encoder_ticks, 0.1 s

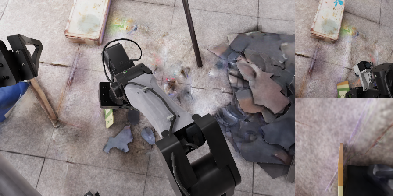R joints 37 111 78 -37 -16 24, 307 168 58, 6 41 -91, 28 -88 -38, 3. L joints 50 81 111 -85 40 20, 260 283 393, 77 -7 -64, 17 -94 30, 84. Camera 51 19 809, 35 5 -94, 15 -99 0
2473,3316,2932,1624,1863,2327,3,2622,2966,3312,1077,2503,2276,84

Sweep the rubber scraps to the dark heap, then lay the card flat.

2396,3278,2857,1617,1932,2316,0,2621,2969,3314,1074,2505,2281,84
